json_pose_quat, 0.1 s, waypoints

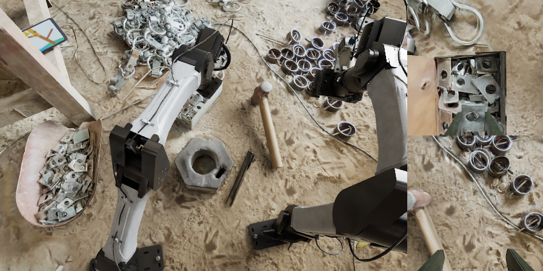R 330 -398 191, 42 -17 -89, -37 -93 0, 63. L 478 -83 99, 41 -14 -90, -72 -65 -22, 25. Camera 45 4 682, 40 -8 -91, -19 -98 0
{"right": {"position": [0.330, -0.398, 0.191], "rotation": [0.046, 0.955, -0.184, 0.229], "gripper": 0.063}, "left": {"position": [0.478, -0.083, 0.099], "rotation": [0.023, -0.883, 0.415, -0.219], "gripper": 0.025}}

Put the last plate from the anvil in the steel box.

{"right": {"position": [0.330, -0.399, 0.191], "rotation": [0.047, 0.954, -0.188, 0.231], "gripper": 0.064}, "left": {"position": [0.482, -0.086, 0.085], "rotation": [0.016, -0.881, 0.415, -0.228], "gripper": 0.019}}
